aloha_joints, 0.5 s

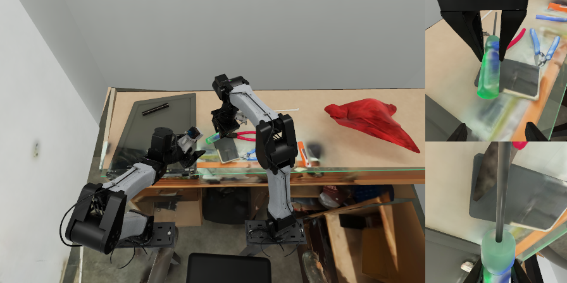R joints 23 120 103 -75 -12 82, 351 -44 94, -11 19 -98, -87 -50 0, 26. L joints -19 72 27 11 30 23, 287 40 106, 50 -70 -50, -83 -56 -5, 54. Camera -159 13 937, 49 -3 -87, -2 -100 2
[-0.335, 1.264, 0.463, 0.185, 0.519, 0.394, 0.57, 0.396, 2.091, 1.805, -1.316, -0.215, 1.436, 0.27]

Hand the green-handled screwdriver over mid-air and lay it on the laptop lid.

[-0.402, 1.578, 0.697, 0.180, 0.521, 0.380, 0.57, 0.398, 2.095, 1.797, -1.318, -0.219, 1.440, 0.00]
